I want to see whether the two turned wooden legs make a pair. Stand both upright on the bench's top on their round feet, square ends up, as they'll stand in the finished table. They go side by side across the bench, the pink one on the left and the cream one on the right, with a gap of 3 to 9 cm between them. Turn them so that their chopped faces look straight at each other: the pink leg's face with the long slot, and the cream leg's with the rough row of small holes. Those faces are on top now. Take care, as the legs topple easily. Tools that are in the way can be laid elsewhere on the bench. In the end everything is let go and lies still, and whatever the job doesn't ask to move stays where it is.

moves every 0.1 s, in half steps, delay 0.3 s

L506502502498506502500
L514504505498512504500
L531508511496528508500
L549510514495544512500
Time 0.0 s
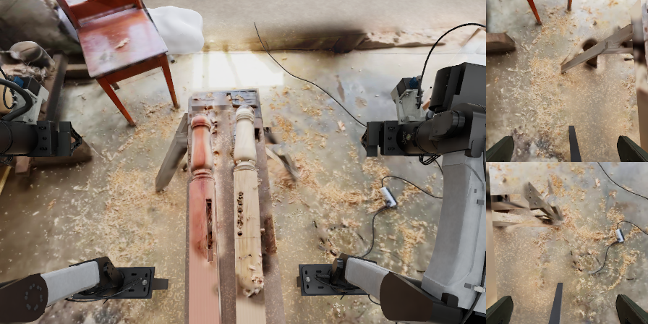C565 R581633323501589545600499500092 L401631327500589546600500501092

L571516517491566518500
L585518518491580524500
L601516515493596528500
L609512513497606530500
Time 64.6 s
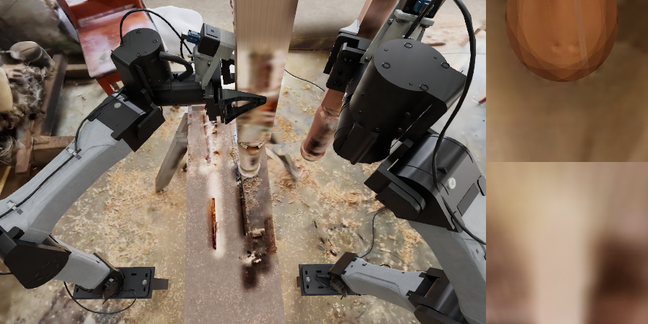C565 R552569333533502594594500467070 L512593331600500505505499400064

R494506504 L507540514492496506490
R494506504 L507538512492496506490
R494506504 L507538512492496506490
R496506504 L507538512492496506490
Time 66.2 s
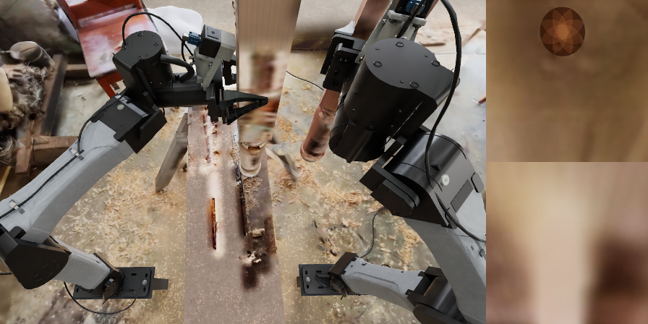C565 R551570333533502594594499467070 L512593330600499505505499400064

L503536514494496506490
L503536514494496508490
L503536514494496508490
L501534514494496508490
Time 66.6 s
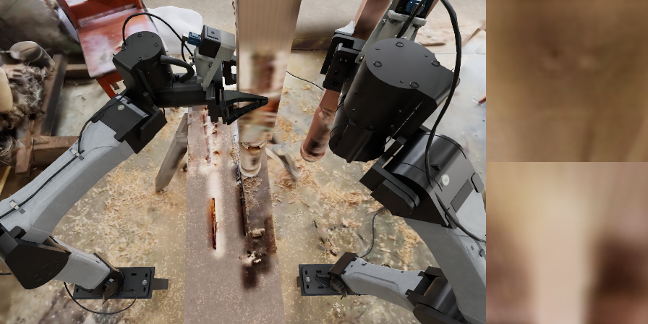C565 R551570333533502594594499467070 L512593330600498505505499400064

L501534514494496508490
L501534514494496508490
L500526510496496506490
L500518508498498504490
L500518508
L500518508
L500518508
L500518508
L500518508
L500518508
L500518508
L500518508
L500516508
L500516508
L500516508
L500516508
L500516508
L500516508
L502516506
L502514506
L502514506
L502514508
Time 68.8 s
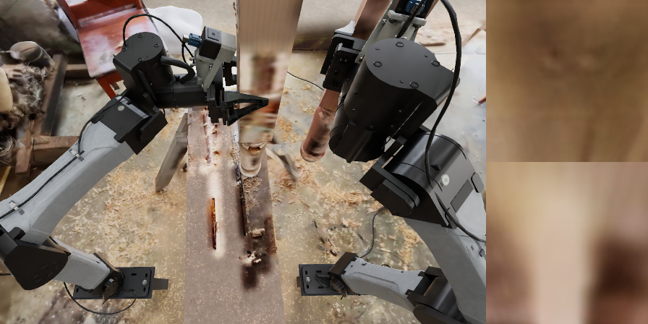C565 R551570333533502594594499467070 L512593330600498505505500400064

L504514506
L504514506496498502529
L504514508496498502529
L502516506494500502518
L504516502490504502500
L504516500486504503500
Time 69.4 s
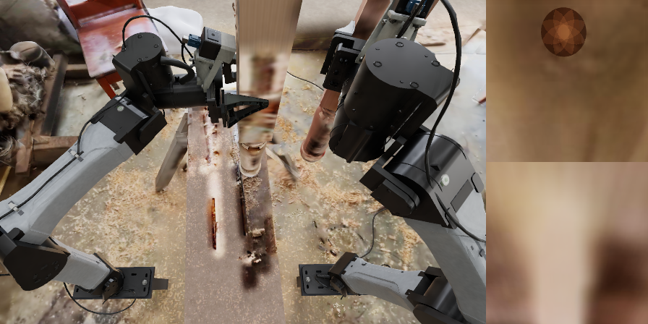C565 R551570333533502594594499467070 L512593331600498507507503400091

L506516498486506503500
L506516498486506503500
L504516498484506503500
L504516498484506503500
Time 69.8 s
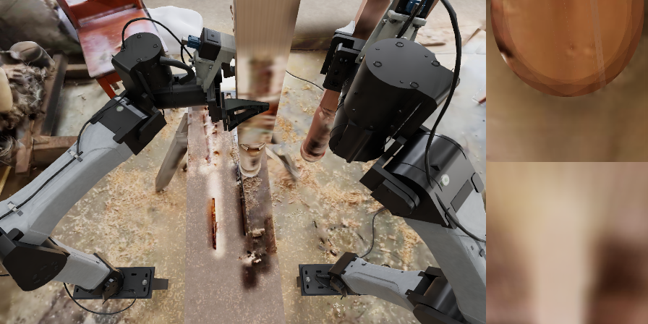C565 R551570333533502594594499467070 L512592331600498508508505400092

L506516498484506503500
L506516498484506503500
L506516498484506503500
L506516498484506503500
L504516498484506503500
L504514498486506503500
L504512498488506501500
L506512498490506500500
L506512498490504500500
L506512500490504500500
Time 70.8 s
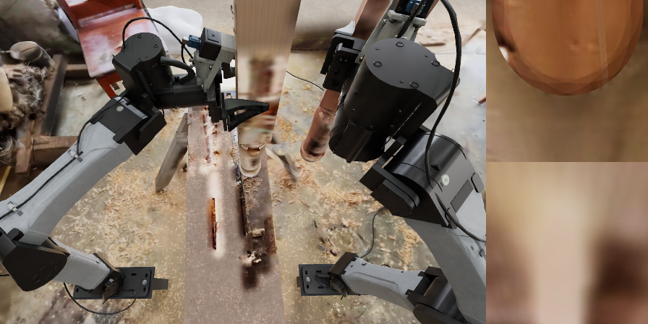C565 R551570333533502594594499467070 L512593331600499508508503400092

L504514500490504500500
L504512500492504500500
L504512500492504502500
L504512500492504502500
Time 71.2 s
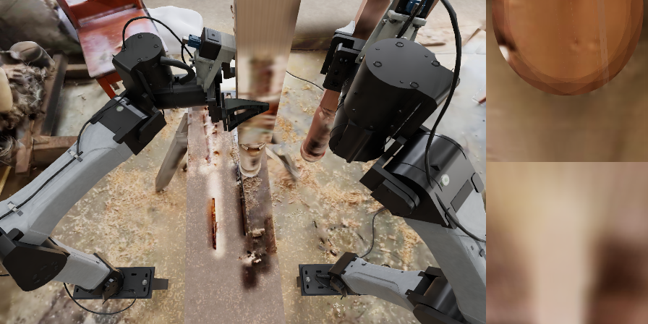C565 R551570333533502594594499467070 L512593331600499508508502400092

L504512498492506500500
L504510498492506500500
L504512498492506500500
L502508494494504500500
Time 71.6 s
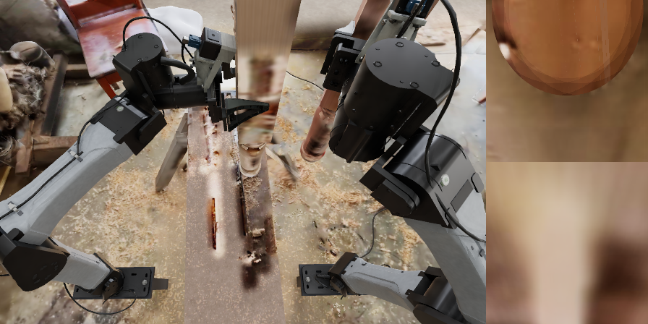C565 R551570333533502594594499467070 L512593331600499508508502400092

L500506490494504500500
R500500496500498500490 L493506486494504500500
R500500494500496500490 L489502482494506500500
R497500484500492500490 L481502479496508498500
R493498474502486502490 L473502477496510498500
R486500461502478502490 L461502480494510500500
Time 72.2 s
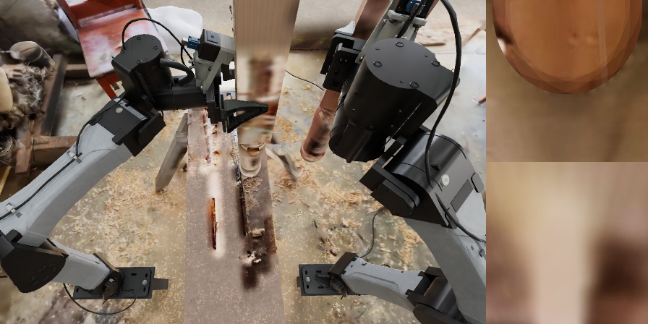C565 R551570333533502594594499467070 L511593330600499508508502400092

R478504455502472500490 L453500484494508500500
R470508449500466498490 L441500485494508498500
R462512448498462496490 L435506485494508500500
R453518446498456494490 L424516492494504502500
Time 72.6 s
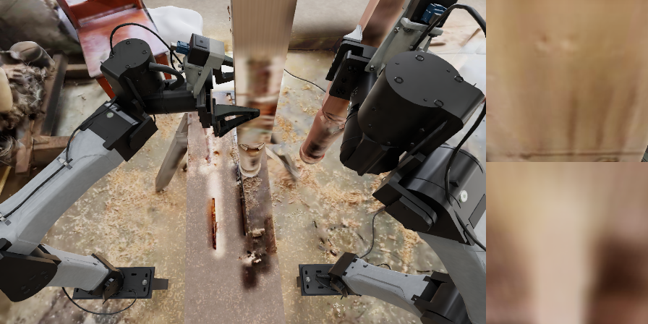C565 R552569328529501596596502471070 L507593328600499507507502400092

R445522444498454494490 L416526496496502504500
R437526447498452492490 L402538501496496510500
R432528451498452490490 L394548507497494514500
R424528457497454488490 L384534501505494516500
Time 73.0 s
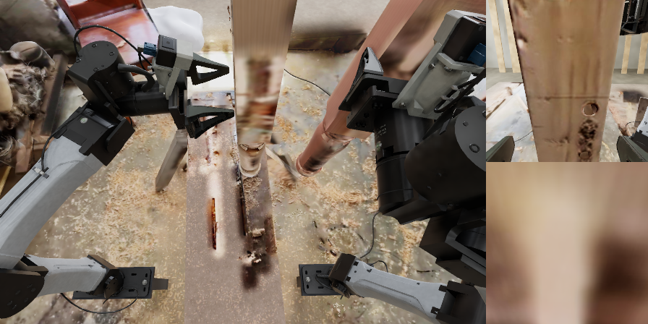C565 R550567315509498600599507491070 L493594328599499510510502401092

R416530462497456486490 L380516496513494517500
R400528465497456484490 L377510478515498515500
R388528463499456482490 L376496466521500511500
R376524462499454482490 L382480451522498503500
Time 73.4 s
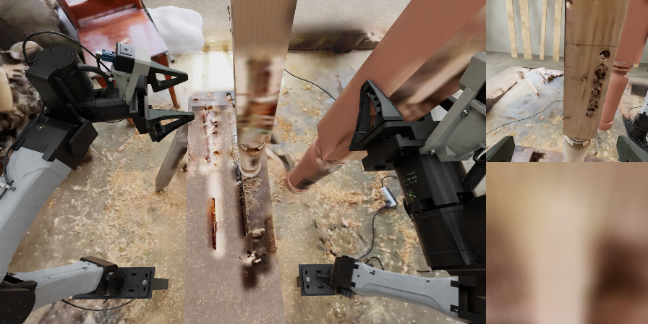C565 R547567305485495599598511515070 L473602331597511521522496402092

R368522460501454482490 L387470445526494497500
R356522461503456484490 L410464448524494491500
R346518459503456484490 L428458453524492489500
R336520458503458482490 L454462468522496489500
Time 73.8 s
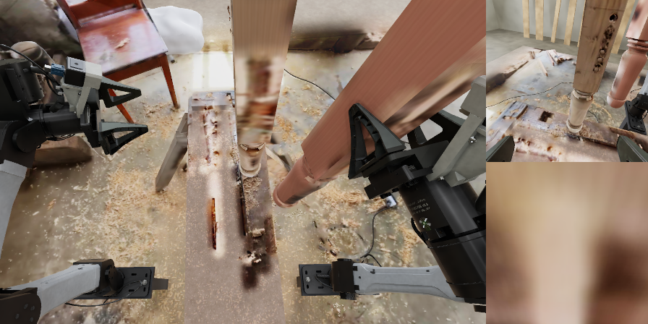C565 R539567299466495594593512534070 L450606326593520531533491406092

R332522456505458482490 L471466479520498489500
R330516460503462486490 L487470489516504491500
R336512462503464488490 L496476492510506492500
R348510469504472490490 L498476500510506492500
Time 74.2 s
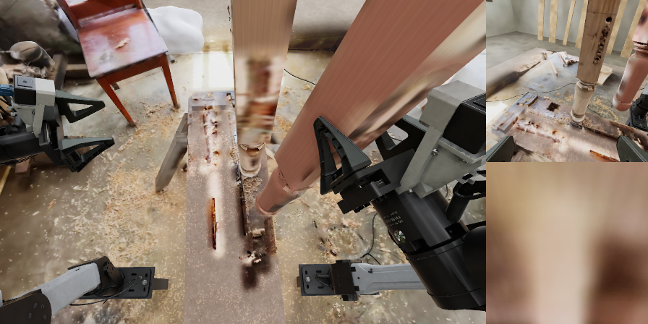C565 R525567296457495590589510544070 L440604320591516539540496409092

R367496474502478498490 L496480504506504492500
R385486483500486504490 L496482504502504490500
R400480493498494506490 L498482504502504490500
R412478504498502508490 L498482504502504490500
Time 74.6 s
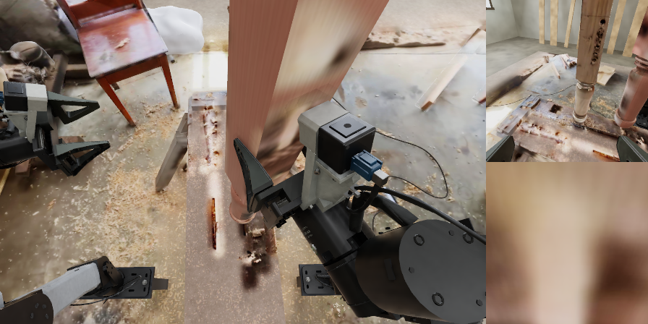C565 R503571293449497586586502551070 L440603319591515539540499408092

R421480516498510508490 L498482504500504490500
R433484527498516508490 L498484502497504488500
R446486541498524508490 L498484502497504488500
R462486552498530508490 L498484502497504488500
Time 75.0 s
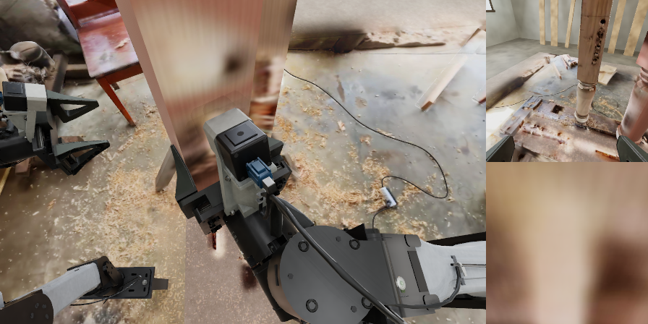C565 R486571293449498586586502551070 L439603319591515539540500408092

R473484555498532508490 L498484502497504488500
R484482553498530510490 L498484502497504488500
R492482548498528510490 L498484502497504488500
R498482538498524510490 L498484502498504490500
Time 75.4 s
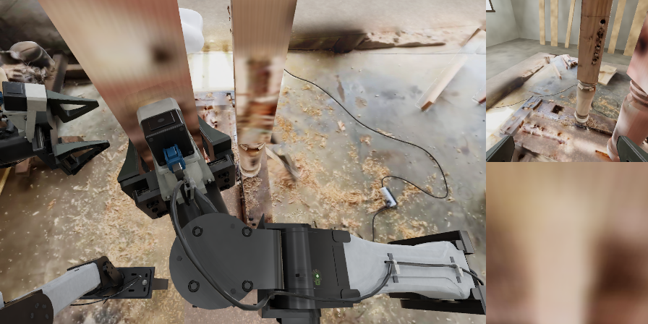C565 R476573300462498592592501538070 L439603319591515539540500408092

R499482532498520508490 L498484502498504490500
R501482524498512508490 L498486504500504490500
R501484518500508506490 L498488506500504492500
R499494512500502502490 L498490506500502492500
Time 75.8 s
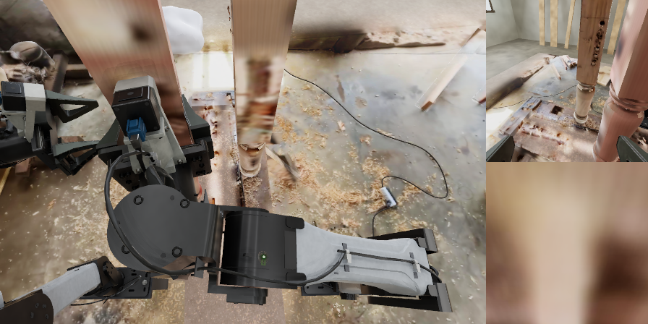C565 R474573306477498597597503523070 L440603319591514539539499408092

R492504506500500498490 L496492506498502492500
R488510507500498492490 L498494502496502492500
R484518505499496488490 L498496500494502492500
R482518505500496490490 L498494502496502492500
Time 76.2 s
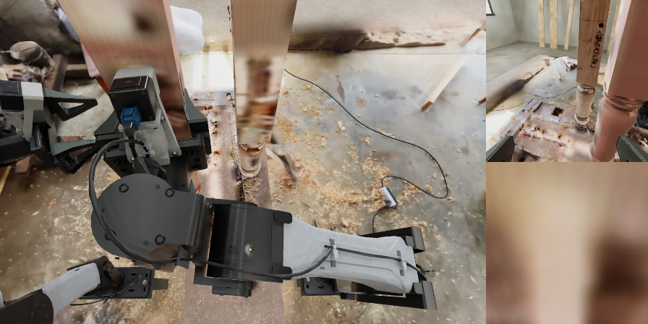C565 R475573308482498598598504518070 L439602319591513539539502408092

R482516505500494490490 L498494502498502492500
R482516505500494490490 L498494502498502492500
R482516505500494490490 L498496502496504492500
R482516505500494490490 L500496500496504492500
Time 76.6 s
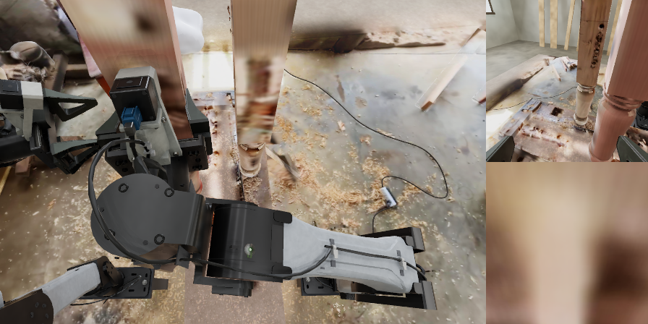C565 R475573308483498598598503517070 L439602319591513539539500408092

R482516505500494492490 L498494504500502494500
R482516505500494492490 L498492506502502494500
R482514505500494492490 L498494502498502494500
R482514503500494492490 L500496500496502492500
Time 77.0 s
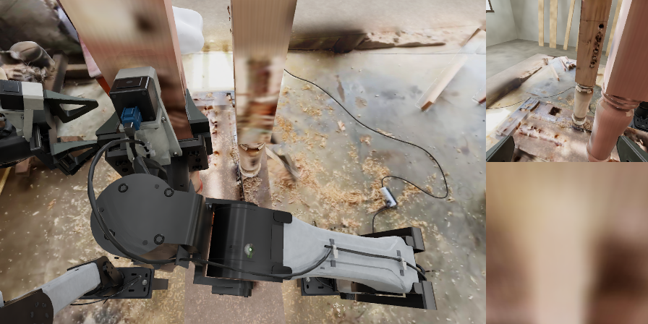C565 R475573308483499599598503517070 L439602319591513539539500408092

R482514503500494492490 L500496500496502492500
R482512503500494494490 L500496500496502492500
R482512503500494494490 L500500498494504492500
R482512503500494494490 L500500498496504492500
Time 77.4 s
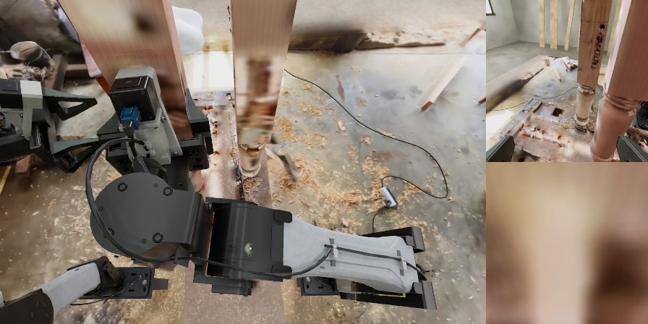C565 R476573309483499599599502517070 L439601320591513539539501408092

R482512503500494494490 L498498502500504494500
R482512503500494494490 L498494504500502494500
R482512503500494496490 L498496506500502494500
R486510501 L498496504498502494500
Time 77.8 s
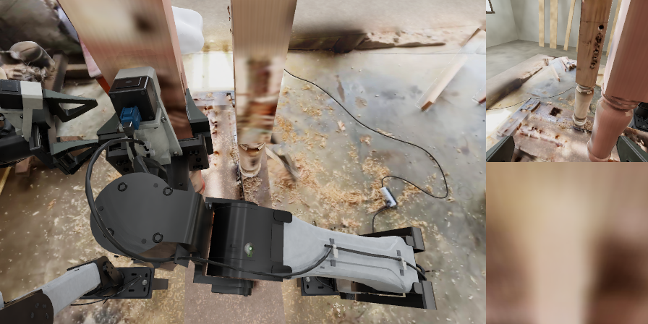C565 R475573309483499599599501517070 L440602319591513539539499408092

R490506498 L498498502494502492500
R496504500 L498498500496502492500
L498498502496502492500
L498498502496502492500
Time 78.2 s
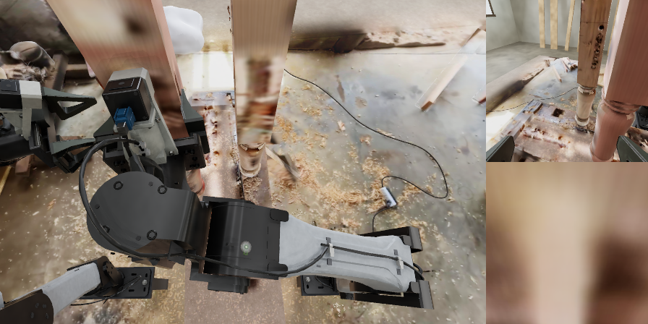C565 R473574309480499598598500520070 L439601319591513539539501408092

L498498502496504492500
L500500500496504492500
L498498502498502494500
L498496506500502494500
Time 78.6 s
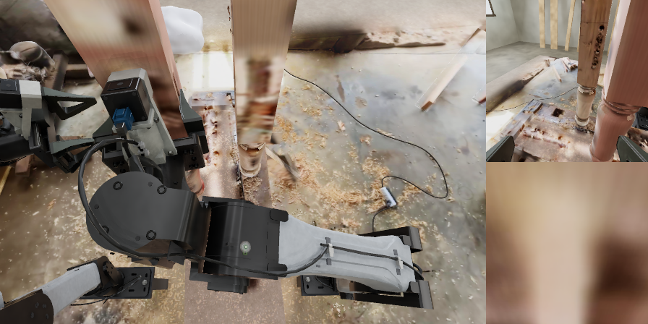C565 R473575309480499598598500520070 L439602319591513539539500408092

L498496504498502494500
L498498502494502492500
L500500500494502492500
L498498502496502494500
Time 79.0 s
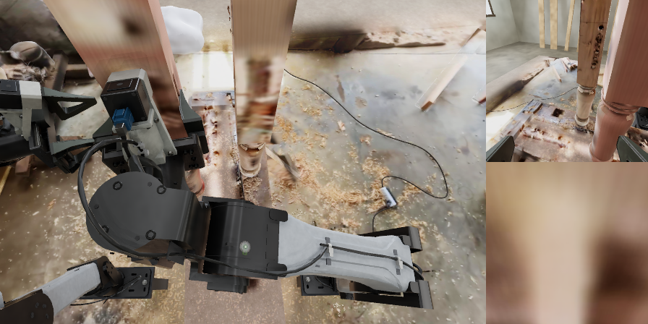C565 R473575309480499598598499520070 L439601319591513539539501408092

L498498502496502494500
R502502502 L498498502496502494500
R502506506500502500490 L498496504498502494500
R505514516500504500490 L498496504498502494500
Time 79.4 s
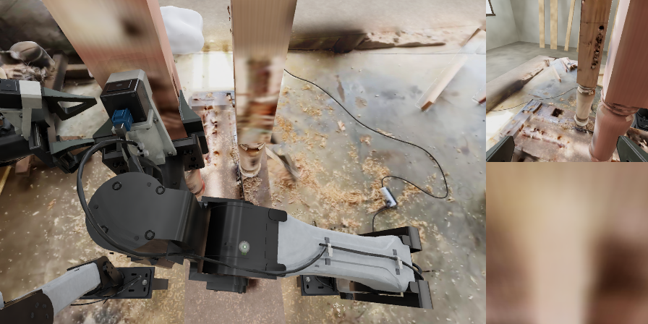C565 R473575309480499598598499520070 L439602319591513539539499408092

R509514522500504504490 L498496504498502494500
R513516529500506506490 L498498504498502494500
R520516533500506508490 L498498504498502494500
R526508537500508510490 L498498502498502494500
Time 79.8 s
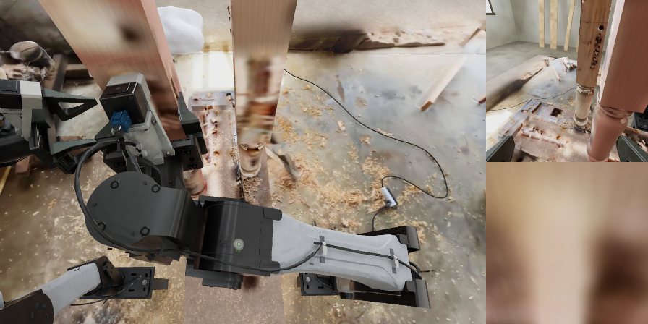C565 R472579311482500598598497518070 L439602319591513539539499408092

R530502537501508512490 L498498502496502494500
R530492539503510514490 L498498502496502494500
R528488539503510516490 L498498502498502494500
R526488539503510514490 L498496504500502494500
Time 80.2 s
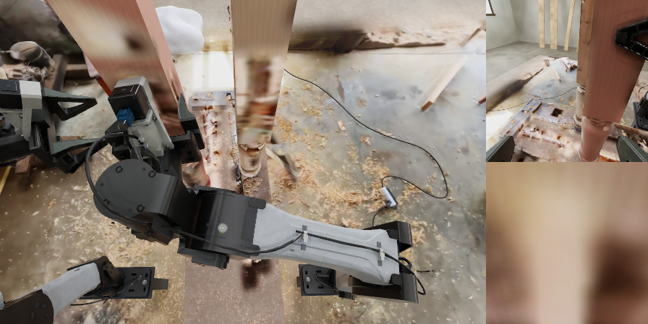C565 R471587318484502599599493516070 L439602319591513539539500408092

R518496537502510510490 L498496504498502494500
R509504530502508508490 L498498502496502494500
R501512522500506504490 L498498502496502494500
R494518508 L498498502498502494500
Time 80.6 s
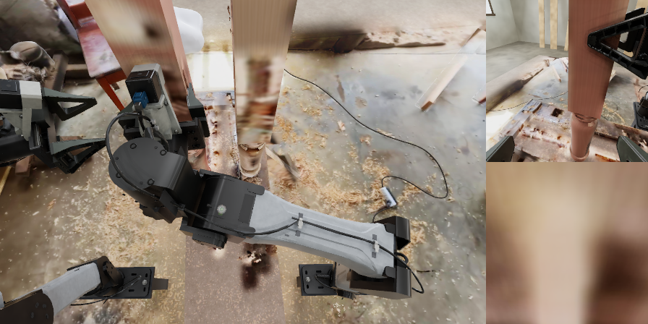C565 R474588326490500600599498510070 L439601319591513539539501408092

R494520502 L498496504498502494500
R496518498500500502490 L498496504498502494500
R500512496 L498496504498502494500
R502508496500500504490 L498498504498502494500
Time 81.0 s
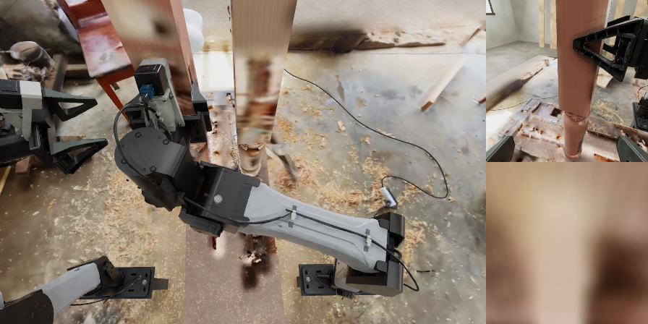C565 R474592329493501600600497507070 L439602319591513539539499408092

R504512496 L498498504498502494500
R504518496 L498498502498502494500
R504524496 L498498502496502494500
R502526496 L498498502496502494500
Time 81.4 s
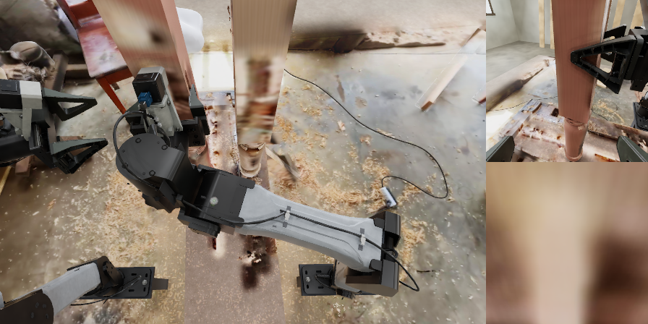C565 R473594329492501600600496508070 L439602319591513539539500408092

R498528496498500500490 L498498502498502494500
R496526496 L498496504498502494500
R494526496 L498496504498502494500
R494526496 L498496504498502494500
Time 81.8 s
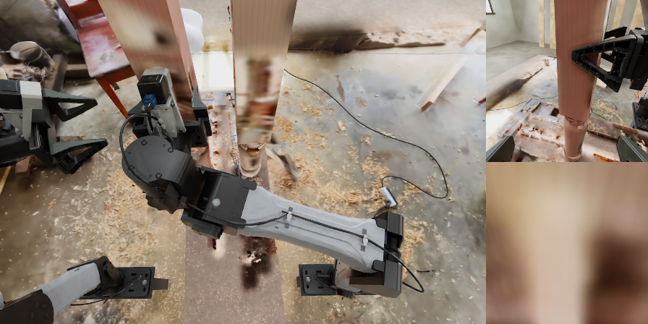C565 R474594329493500600600498507070 L439602319591513539539499408092

R494526496 L498496504498502494500
R494528496 L498496504498502494500
R492526498 L498496504498502494500
R490526498 L498498504498502494500
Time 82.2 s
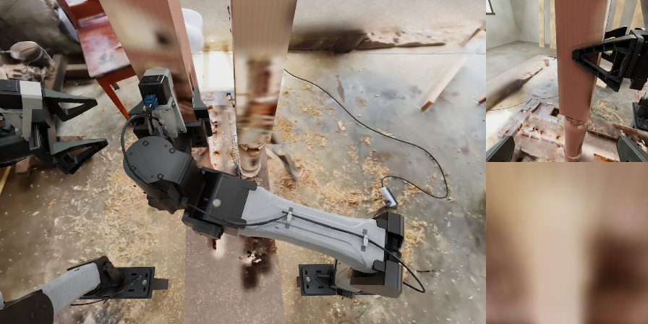C565 R474594329493499600600498507070 L439602319591513539539499408092

R488526499
R488526499 L498502504
R490526500 L498504504
R490526500 L498504504
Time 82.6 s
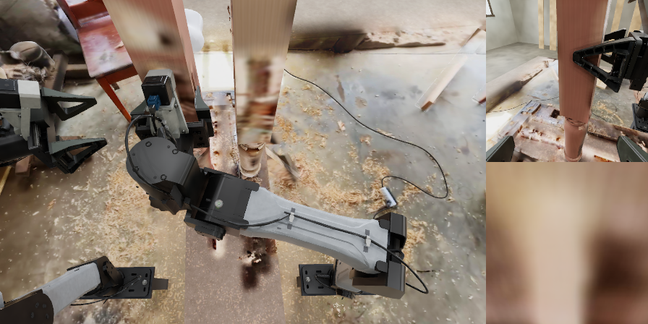C565 R475594329493499600600498507070 L439601319592511538539499408092

R490526500 L498504504
R488526501 L498506504
R488526501 L498506504
R488524501 L498506504
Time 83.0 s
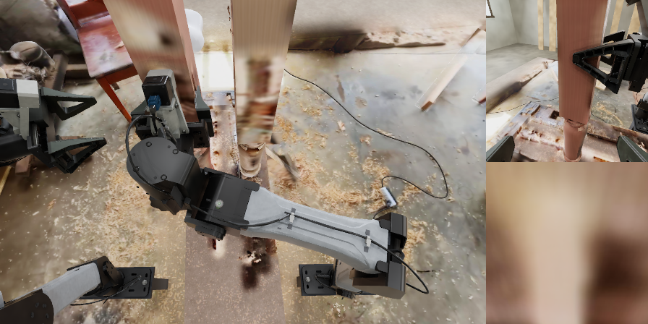C565 R475594329493499600600499507070 L439601319592511538538499408092

R490524502 L498506504
R490524502 L498506504
R490524502 L498504504
R488524503 L498504502
R488524503
R490524502
R490524502
R490524502
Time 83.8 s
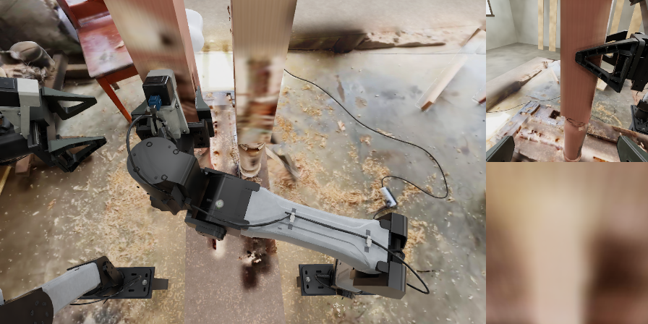C565 R475594329493499600600499507070 L439601320592511538539498408092

R488524503
R488524503
R492520502
R494518500
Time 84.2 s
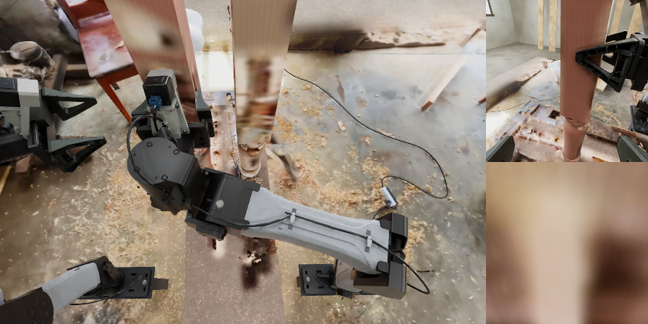C565 R475594329493499600600499507070 L439601319592511538538497408092

R494518500
R492518502
R492518502
R492518502
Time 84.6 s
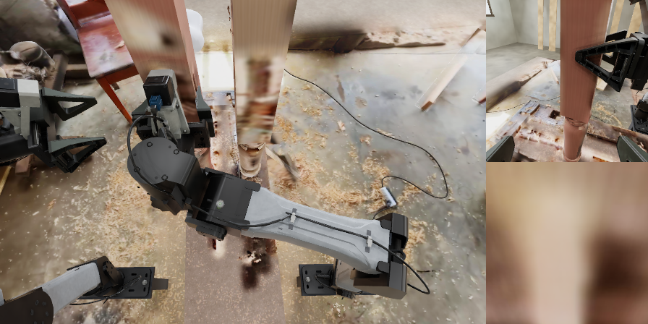C565 R475594329493499600600499507070 L439601319592511538538498408092

R492518502
R492518502
R492518502
R492518502
R490516502
R490516502
R490516502
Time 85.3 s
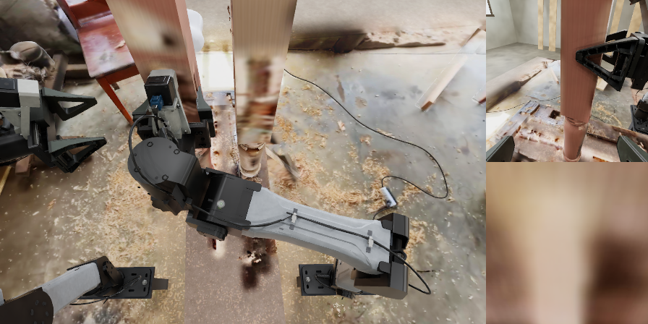C565 R475594328493500600600499507070 L439601319592511538538498408092

R490516502
R490516502
R490516502
R492516502
R492516502
R492516502
R492516502
R492516502
R492516502500500496523
R492516502500500496523
R492512502500500494516
R494502502500500492500
R494502502502500490500
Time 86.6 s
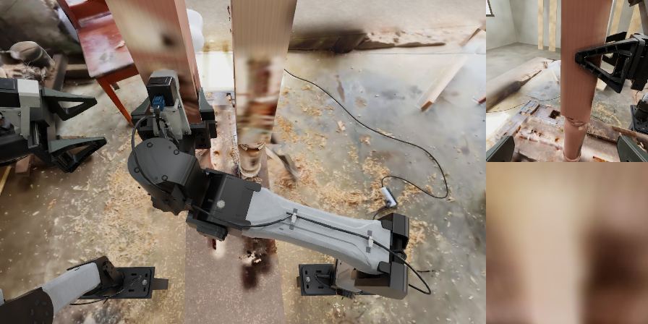C565 R475596329493500600600502507091 L439601319592511538538498408092

R494500502501500488500
R494498500501500486500
R494498502501500486500
R494498502501500486500
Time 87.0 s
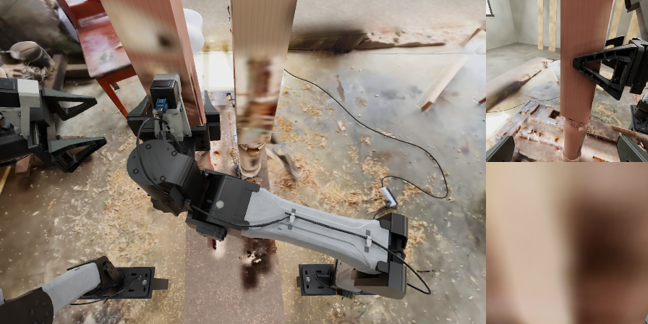C565 R475596329493500600600504507091 L439601319592511538538498408092

R494498502501500486500
R494496500501500486500
R496496500501500486500
R496496502503500486500
R496494502503500488500
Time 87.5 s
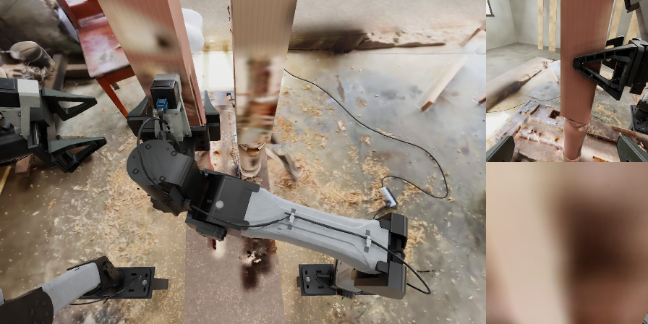C565 R475597329493501600600504507091 L439601319592511538538498408092

R496496500503500486500
R496500500501500484500
R496500502501500484500
R496500502501500484500
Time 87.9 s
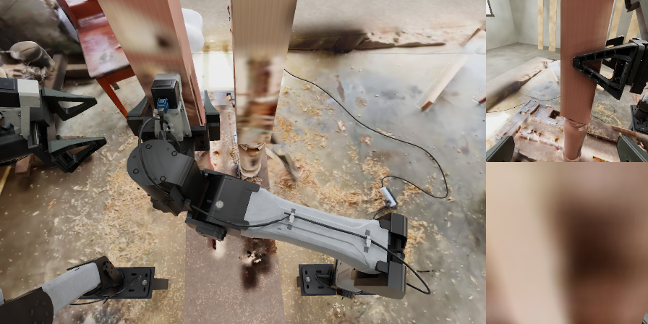C565 R475596329493500600600506507091 L439601319592511538538498408092

R496498500501500484500
R494498498501502484500
R492498496501502484500
R493496488501504484500
R497494480501504486500
R503488468503504488500
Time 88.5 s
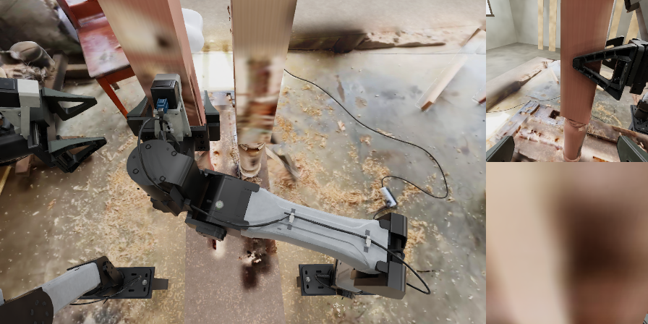C565 R475597329493501600600504507091 L439601319592511538538498408092

R510484461504504490500
R516486453503506488500
R522482447503506488500
R531476434504504490500
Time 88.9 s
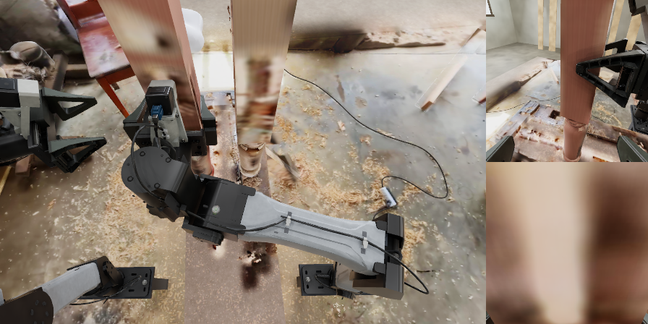C565 R473598325492501600600504508091 L439601319592511538538498408092

R537472426504502492500
R538474420504494492500
R538480418504490490500
R535488428503486488500
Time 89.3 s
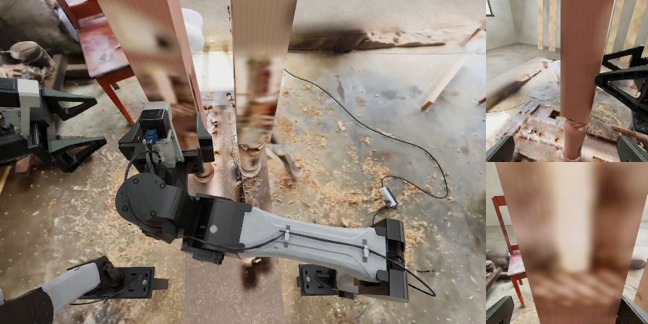C565 R473599316491501600599504509091 L439601319592511538538498408092

R529492437503482488500
R526492457503488488500
R523490469503492488500
R517488483503496488500
